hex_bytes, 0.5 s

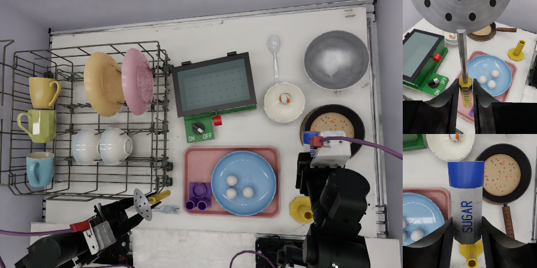R 131 655 -18, 0 73 68, 100 -2 1, 34. L -221 567 -99, 87 13 47, 47 1 -88, 16. Camera 876, -19 98 8, 98 19 0

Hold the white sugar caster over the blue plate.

A967F471574894B8A7FFF7769BFA316817CF82BFFF
